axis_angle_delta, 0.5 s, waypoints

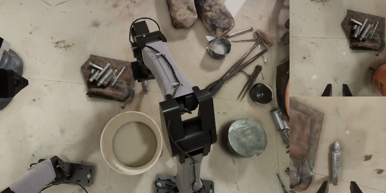R 375 -34 52, 1 3 -100, 33 -94 -2, 31. L 246 299 243, 38 -16 -91, 3 -98 19, 16. Camera 111 -59 749, 26 3 -97, 12 -99 0

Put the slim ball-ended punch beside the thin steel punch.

right position: 0.1 0.2 -1.7; rotation: -0.86 0.45 -0.25 2.0; gripper: 3.0
left position: -0.6 0.3 1.8; rotation: -0.26 -0.91 -0.33 3.2; gripper: 1.4
